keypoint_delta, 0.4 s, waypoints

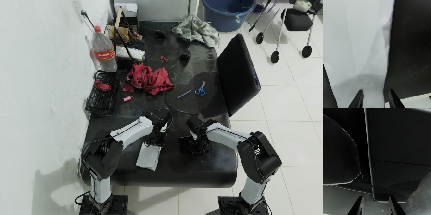R 173 955 336, -3 100 -6, 98 5 20, 36. L -36 918 364, 7 100 -2, 97 -7 -24, 37. Camera 976, -1 84 54, 100 1 0

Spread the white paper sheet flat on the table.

R500498500496500499504500501 L507504498494501501502499499
